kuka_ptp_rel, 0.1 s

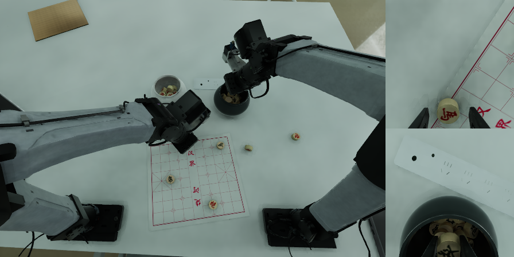R joints 23 112 85 -40 0 -1, 422 -132 90, 35 16 -92, 39 -92 -1, 25. L joints -49 104 64 -35 0 0, 245 28 32, 17 -19 -97, -76 -65 0, 46. Camera 58 -3 561, 40 1 -92, 2 -100 -1

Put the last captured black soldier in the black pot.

R: PTP_REL {A1 -0.03, A2 0.76, A3 0.09, A4 -0.11, A5 -0.08, A6 0.20}
R: GRIP(13.6)
L: PTP_REL {A1 -0.18, A2 0.45, A3 0.19, A4 -0.31, A5 -0.03, A6 -0.07}
L: GRIP(44.9)
